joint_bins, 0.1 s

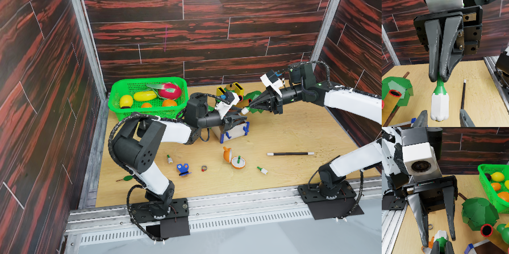R joints 25 66 52 -17 -59 -27, 214 -47 278, 3 96 -27, 100 -4 0, 6. L joints -40 72 31 37 41 11, 209 -11 240, 16 -99 -6, -98 -15 -14, 36. Camera -462 256 835, 72 -9 -68, -12 -99 0

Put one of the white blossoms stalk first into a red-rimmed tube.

128 128 128 128 128 128 0 128 128 128 128 128 128 97
